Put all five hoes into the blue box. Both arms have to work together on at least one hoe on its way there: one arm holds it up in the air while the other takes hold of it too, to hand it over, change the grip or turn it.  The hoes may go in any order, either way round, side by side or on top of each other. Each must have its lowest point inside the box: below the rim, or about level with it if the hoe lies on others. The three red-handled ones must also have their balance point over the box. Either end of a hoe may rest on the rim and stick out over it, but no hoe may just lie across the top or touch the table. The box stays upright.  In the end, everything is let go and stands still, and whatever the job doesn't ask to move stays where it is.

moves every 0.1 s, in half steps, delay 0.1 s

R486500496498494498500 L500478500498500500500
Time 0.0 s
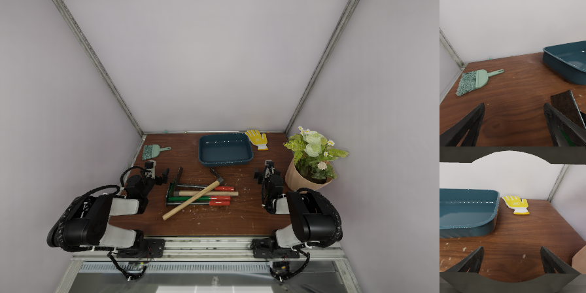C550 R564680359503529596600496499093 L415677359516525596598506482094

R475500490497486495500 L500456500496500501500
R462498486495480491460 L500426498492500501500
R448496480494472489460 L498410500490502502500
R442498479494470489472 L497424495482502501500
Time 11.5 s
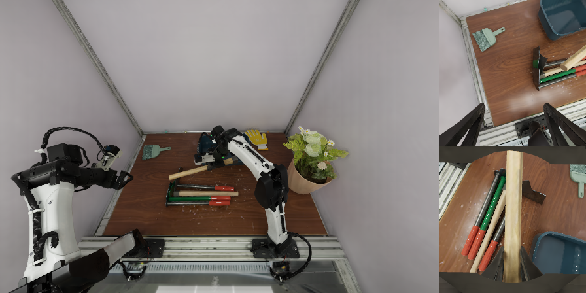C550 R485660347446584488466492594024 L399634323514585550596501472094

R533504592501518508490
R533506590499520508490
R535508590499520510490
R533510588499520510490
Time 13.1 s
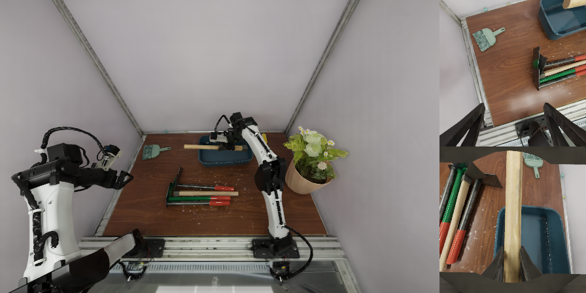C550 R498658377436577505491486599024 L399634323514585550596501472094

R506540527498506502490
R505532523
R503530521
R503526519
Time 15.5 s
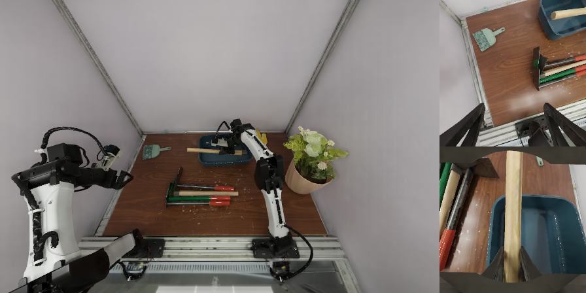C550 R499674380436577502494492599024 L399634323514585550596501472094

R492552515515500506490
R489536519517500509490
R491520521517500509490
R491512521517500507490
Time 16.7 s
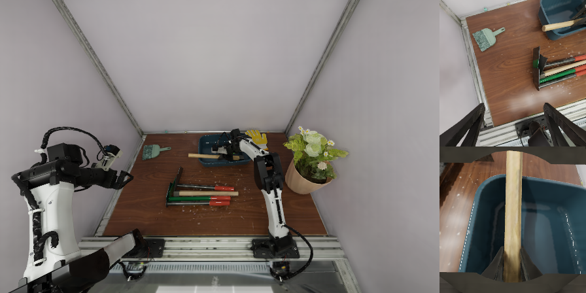C550 R497688382432573507494484599024 L399634323514585550596501472094

R505512491
R507512493
R507510493497502495514
R507510493497502495512
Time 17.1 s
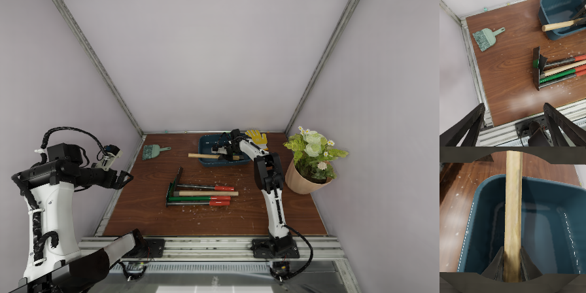C550 R497688383432573508494483598024 L399634323514585550596501472094

R507506493497502495510
R502492498
R506468499
R513450496
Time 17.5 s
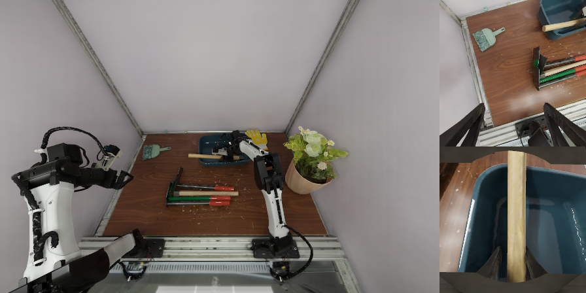C550 R499691381435575507494486599036 L399634323514585550596501472094

R513422494
R509396493
R509364497501498504495
R506344499503498505495
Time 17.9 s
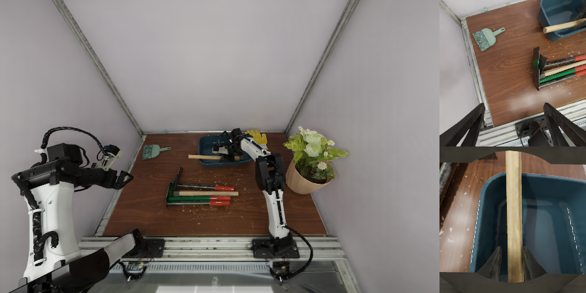C550 R500684380436576505494488599034 L399634323514585550596501472094

R499344478501498506500
R493360450
R479412422491500503500
R464448416491502505500
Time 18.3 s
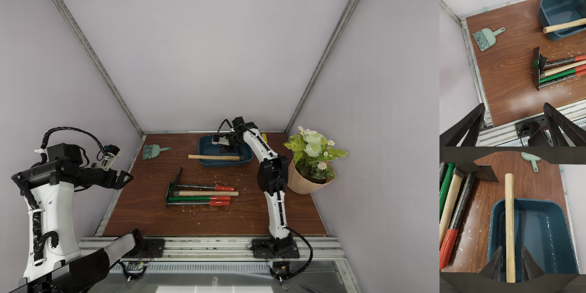C550 R500664378435576507495486599031 L399634323514585550596501472094

R452478416491500505500
R446500429495502505500
R447510446501504506500
R450512452505506507500
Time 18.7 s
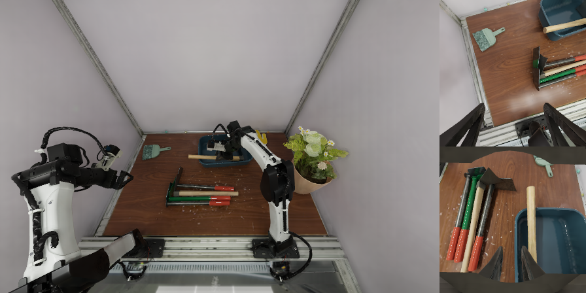C550 R494663361436577499494496600031 L399634323514585550596501472094

R448504456507506509500
R445500460510506512500
R443500461510504512500
R443502459508504511500
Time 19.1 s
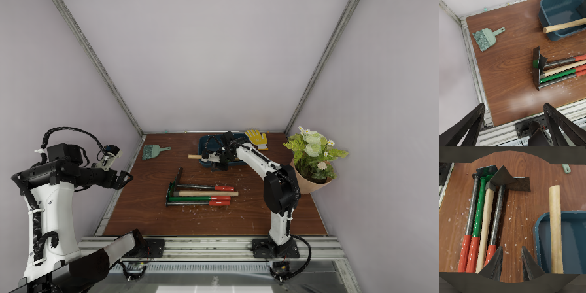C550 R488669349437578497495500600031 L399634323514585550596501472094

R441502459508506511500
R444504457506506511500
R442506457506506511500
R441506461506506511500
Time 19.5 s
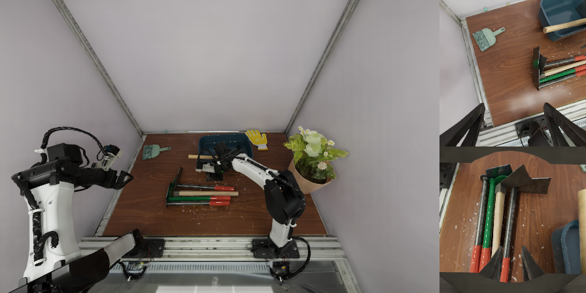C550 R482674337438578496496502600031 L399634323514585550596501472094

R444506465506506513500
R456496483508506513500
R462496496508506513500
R467496505508506513500
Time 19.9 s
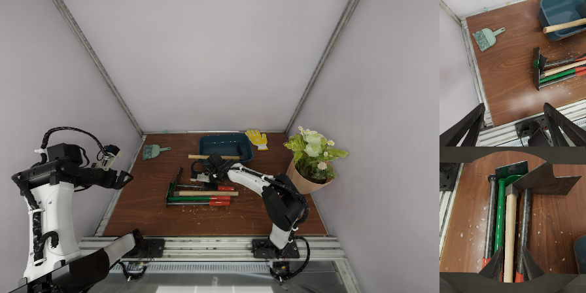C550 R476680328438578495497504600031 L399634323514585550596501472094

R469502504508504513500
R469502502508502511500
R471498504508500511500
R471494506508500511500
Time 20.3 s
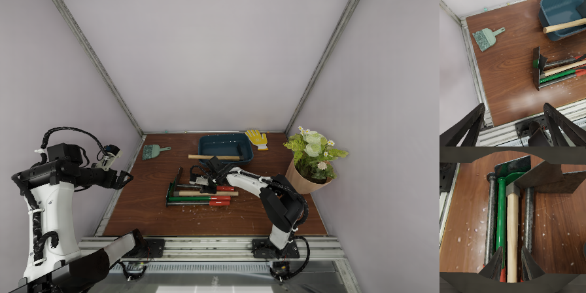C550 R475683326437578496499504600031 L399634323514585550596501472094

R475496506506500511500
R477500505505500509500
R477502503505500509500
R477502505505500509500
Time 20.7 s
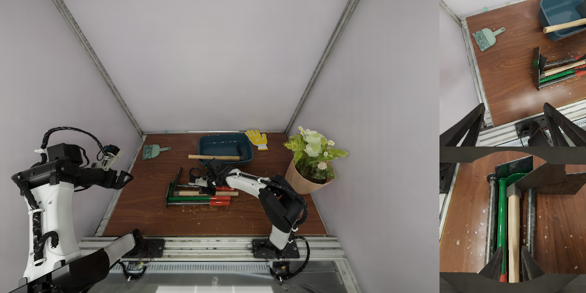C550 R473685326436577497499503600031 L399634323514585550596501472094

R479500505505500509500
R480496509505498509500
R480494511505498507500
R482494511505498507500
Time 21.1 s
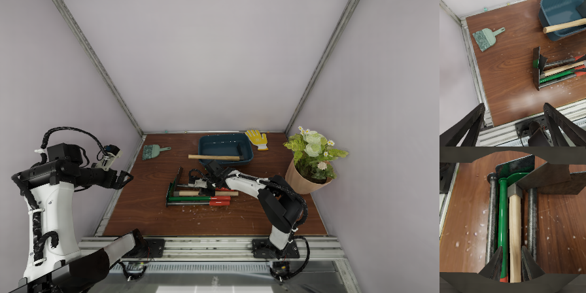C550 R473686325436577498500503600031 L399634323514585550596501472094

R482494510505498507500
R482494510505498507500
R484494510503498507500
R487496506
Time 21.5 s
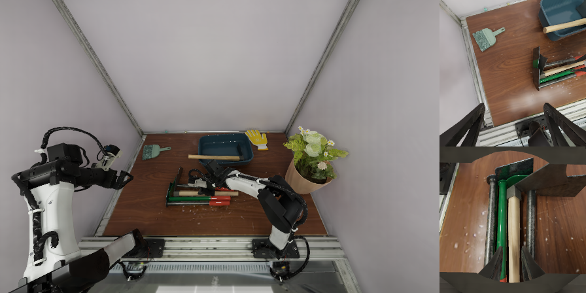C550 R472685325435576499500502600031 L399634323514585550596501472094

R489496504
R491492503
R493490503
R494492501
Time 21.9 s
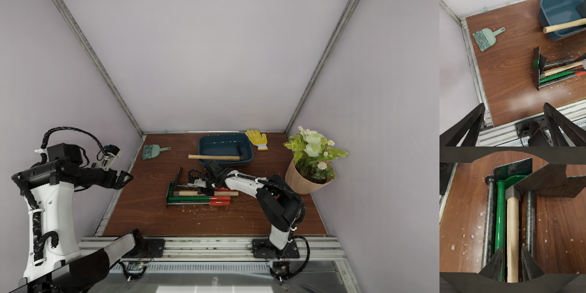C550 R471686326435576499500501600031 L399634323514585550596501472094

R496496499
hold
hold
hold
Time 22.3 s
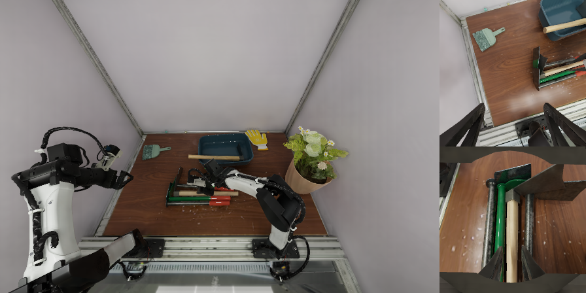C550 R470685326434575499499501600031 L399634323514585550596501472094

hold
R492514501
R482526501
R473542502
R471552504
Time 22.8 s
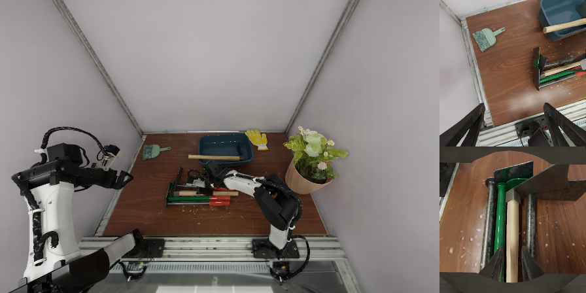C550 R469688326434575497498502600031 L399634323514585550596501472094

R473550508
R476546511
R482536511504504501500
R489534504
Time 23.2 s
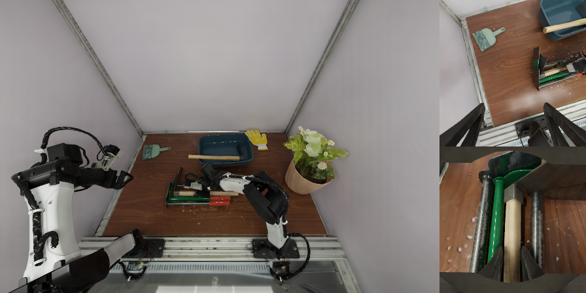C550 R464695326433574497497502600031 L399634323514585550596501472094

R496522501
R502518500
R506516499501504494500
R508516499501504494500
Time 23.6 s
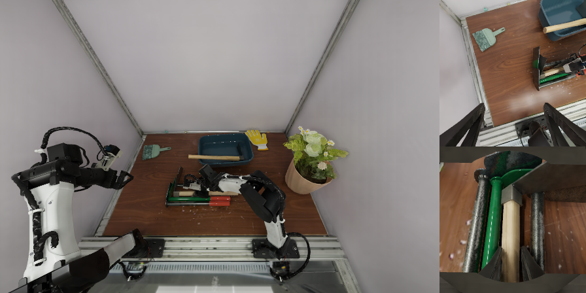C550 R463697327432573497497501600031 L399634323514585550596501472094

R508516499501504494500
R508516499499504494500
R508516499499504494500
R508516499499504496500
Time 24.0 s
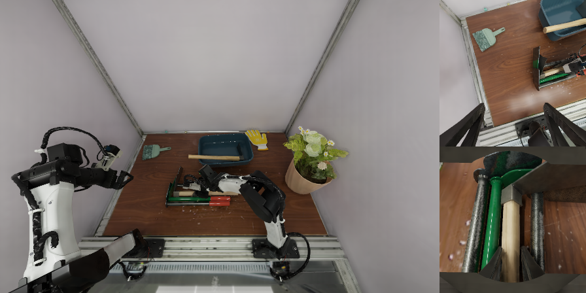C550 R462697327432573498498501600031 L399634323514585550596501472094

R508516499
R508514499
R510514498499502496469
R509514497499502496469
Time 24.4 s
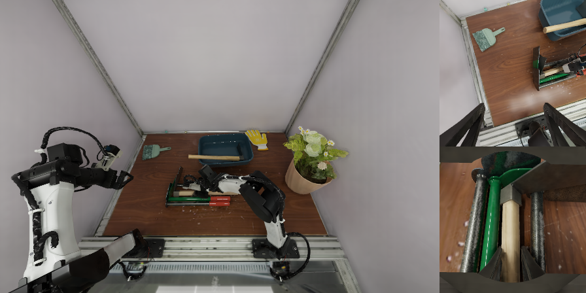C550 R462697327432573499498500600028 L399634323514585550596501472094

R508510499499502496475
R508512499499502496475
R508498499499502496475
R508486499
R508440499
R508394499
R508348499
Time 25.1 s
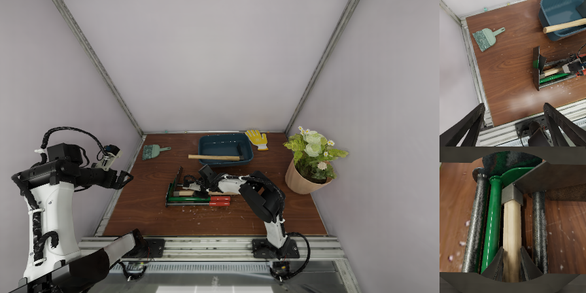C550 R463697326434575498499502600025 L399634323514585550596501472094

R501358504
R487324508508498513490
R478348509511496520490
R476368509511494522490
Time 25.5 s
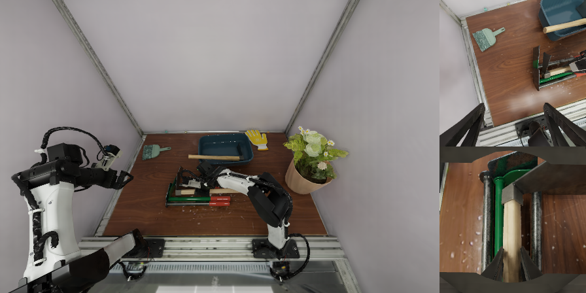C550 R467688325442582496502506600025 L399634323514585550596501472094

R477390507512494526490
R477404507511494524490
R472402512512494526490
R470402514514494528490
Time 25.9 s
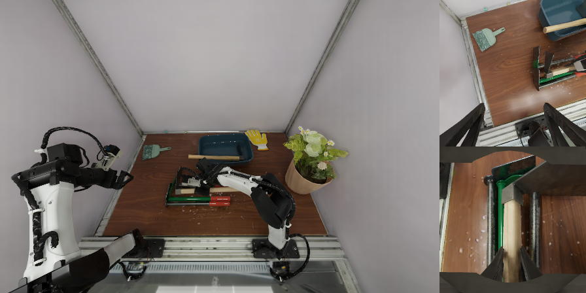C550 R468685325444583495502507600025 L399634323514585550596501472094

R468404513514494528490
R471420508513494524490
R477448505508494517490
R488482502503496509490
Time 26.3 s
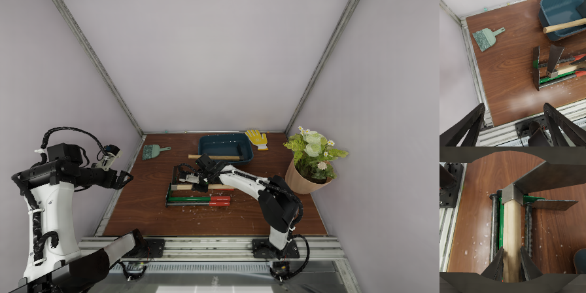C550 R464673326436577499500502600025 L399634323514585550596501472094

R498508500
R524514518494506499490
R545512537492514501490
R567510554488522502490
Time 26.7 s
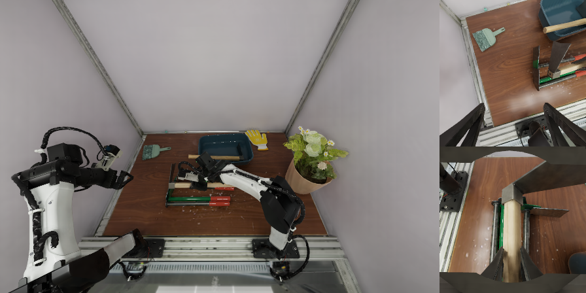C550 R464671327433574499500502600025 L399634323514585550596501472094

R578510558484526502490
R576504548483524504490
R571500539481522503490
R572500533479522505490
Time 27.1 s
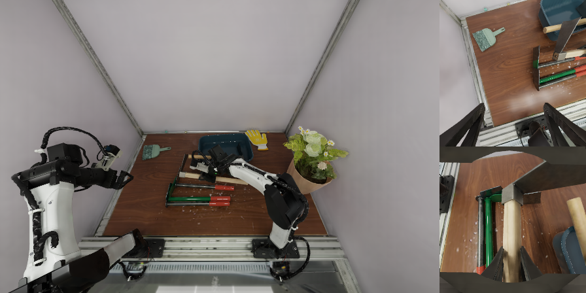C550 R475670339431572505513506599025 L399634323514585550596501472094

R572504531477522505490
R574506533475524502490
R574508531473524502490
R572506531473522504490
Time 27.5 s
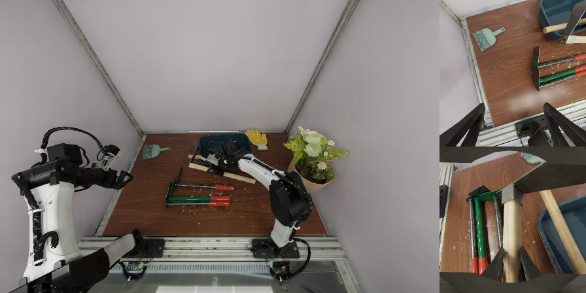C550 R486669348429570510526513596025 L399634323514585550596501472094

R570502535475522504490
R567498540475524506490
R565500542475524506490
R563508542473524506490
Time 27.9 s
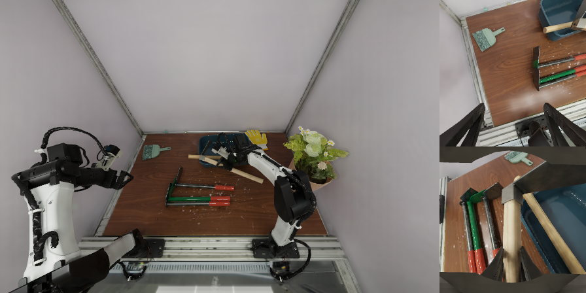C550 R498666357428568515538520591025 L399634323514585550596501472094

R565520542469522505490
R565524540467522505490
R565524540467522507490
R565522538467524507490
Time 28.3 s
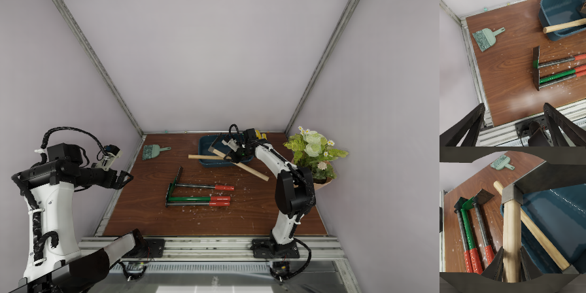C550 R509665367428567520548527583025 L399634323514585550596501472094

R561520535469522507490
R561522537469522507490
R559524535466522509490
R556528531466522509490
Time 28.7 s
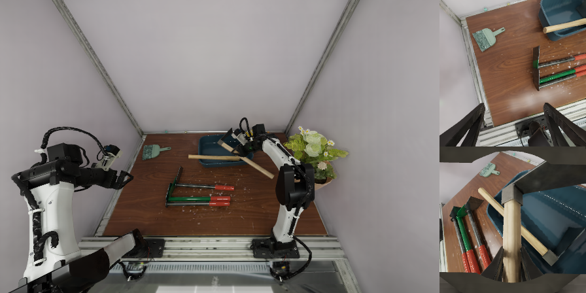C550 R520663376429566525558534574025 L399634323514585550596501472094

R540530518471516508490
R527540508471514508490
R518546503473512508490
R514548502474510508490
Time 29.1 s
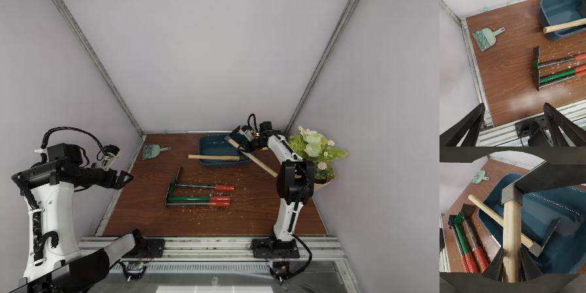C550 R529664382430566528564540565025 L399634323514585550596501472094

R512548502477510507490
R514542504481510507490
R514538504483508506490
R511538506485506506490
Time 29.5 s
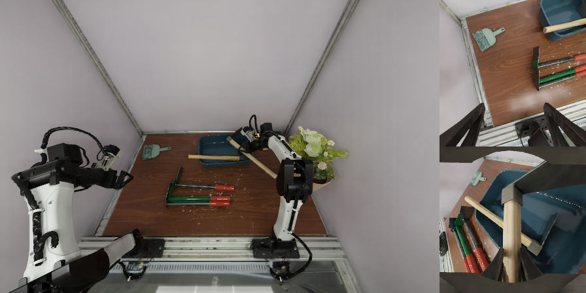C550 R530667383430566528566545560025 L399634323514585550596501472094

R510542503483506506490
R507542505483506506490
R506534503485506506490
R504528501487504504490
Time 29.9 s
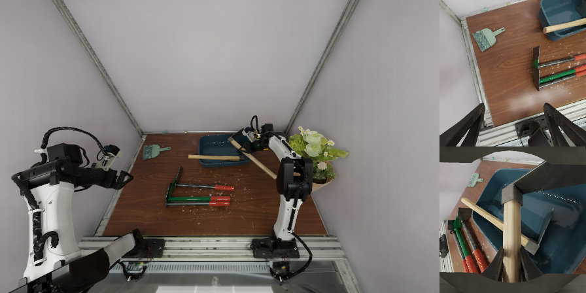C550 R532670384430566528567547557025 L399634323514585550596501472094

R500524498489502504490
R498522498489502504490
R499524496489500504490
R499524496490500502490
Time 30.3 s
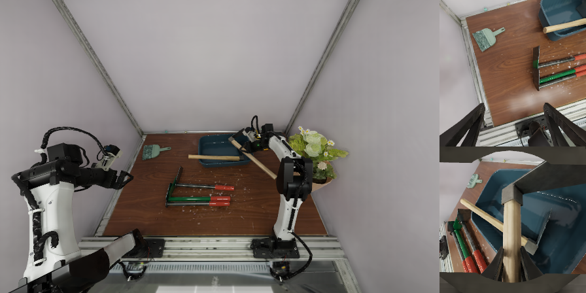C550 R532670385430566528568548556025 L399634323514585550596501472094

R501522496491500503490
R501516494492500501490
R501506494
R499502494
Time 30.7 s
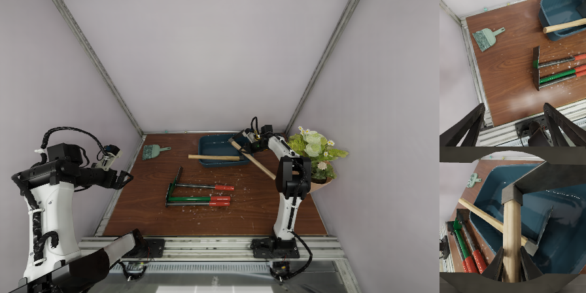C550 R532673385430566526567550554025 L399634323514585550596501472094

R499500496
hold
hold
hold
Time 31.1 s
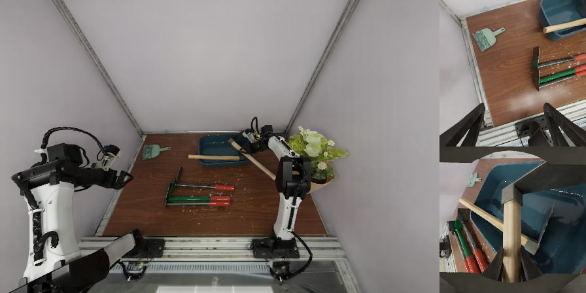C550 R532673384430566525567551553025 L399634323514585550596501472094

hold
hold
R500512502495500495490
R501524504488500488490
R501550506477500476490
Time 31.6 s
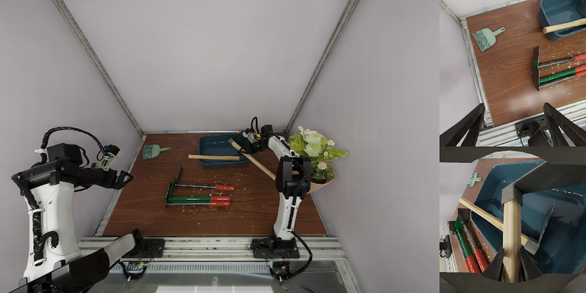C550 R532673385430567525567552553025 L399634323514585550596501472094

R503574505467502465490
R503580494463500460490
R502576484461500460490
R507562477467502467490
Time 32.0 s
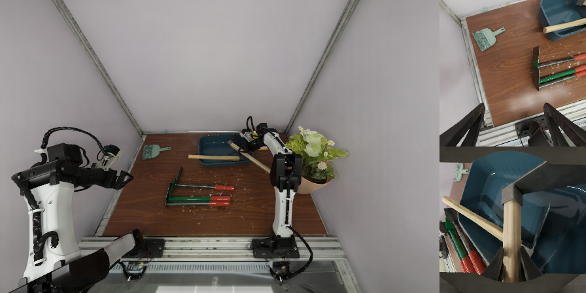C550 R531680389437576516572550548025 L399634323514585550596501472094

R513550480474502472490
R515542480481504479490
R515538482486502484490
R511530483490502486490
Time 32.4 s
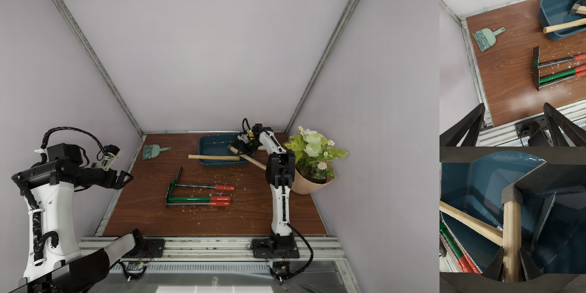C550 R531686388444582509576548543025 L399634323514585550596501472094

R510526485492500487490
R510526485492500487490
R510526485492500487490
R510526485494500487490
R510526485494500487490
R510526485494500487490
R508524485494500489490
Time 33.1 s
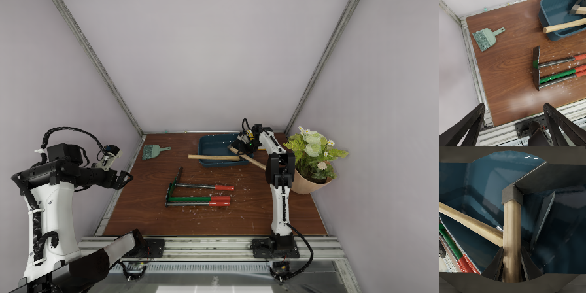C550 R531686388445583509577547543025 L399634323514585550596501472094

R508522487493500493514
R508518487493500495513
R510514487493500495512
R505500493
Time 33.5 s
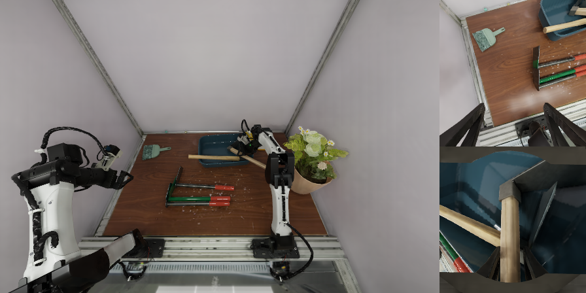C550 R532688387448585508579545542037 L399634323514585550596501472094

R513484494
R523466495
R529440498500500500500
R532418505507500505500
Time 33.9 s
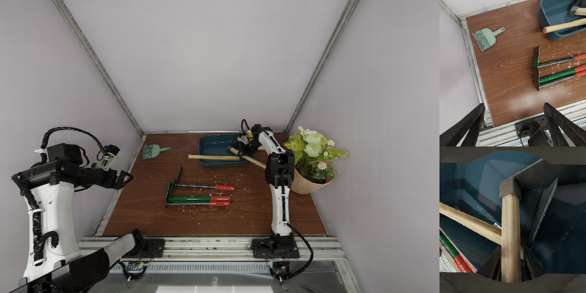C550 R533686386449586506579543543037 L399634323514585550596501472094

R526406500519498509506
R517390496531494511506
R494376487542488514500
R476362486554482516500
